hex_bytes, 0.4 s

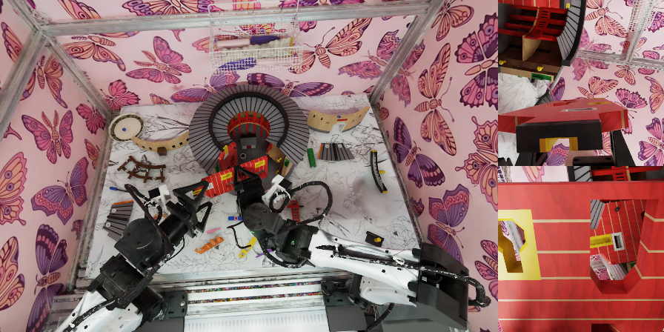R -33 614 262, -40 24 88, 4 97 -25, 80. L -115 587 205, 59 20 78, 3 -97 22, 91. Camera 869, -1 90 44, 100 1 0

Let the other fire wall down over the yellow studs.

7E47FF7F88057FF81192180E8027F980080080000F
